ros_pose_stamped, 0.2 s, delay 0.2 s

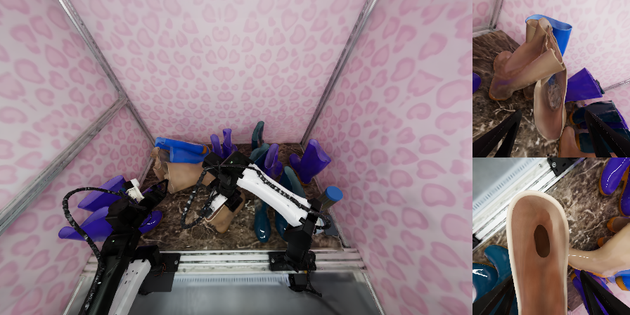R 188 -1 239, -6 24 -97, 62 77 16, 92. L 265 277 228, 95 -20 -22, 3 -68 73, 93. Camera -45 -63 799, 64 0 -77, -1 -100 -1
right_pose: {position: {x: 0.1877, y: -0.0007, z: 0.2389}, orientation: {x: -0.325, y: -0.937, z: -0.107, w: 0.067}}
right_gripper: {position: 0.0924}
left_pose: {position: {x: 0.2646, y: 0.2771, z: 0.2281}, orientation: {x: 0.741, y: 0.247, z: 0.539, w: 0.316}}
left_gripper: {position: 0.0929}

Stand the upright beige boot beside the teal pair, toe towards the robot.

right_pose: {position: {x: 0.1759, y: -0.0010, z: 0.2107}, orientation: {x: -0.333, y: -0.936, z: -0.052, w: 0.105}}
right_gripper: {position: 0.0336}
left_pose: {position: {x: 0.2646, y: 0.2771, z: 0.2281}, orientation: {x: 0.741, y: 0.247, z: 0.539, w: 0.317}}
left_gripper: {position: 0.0930}
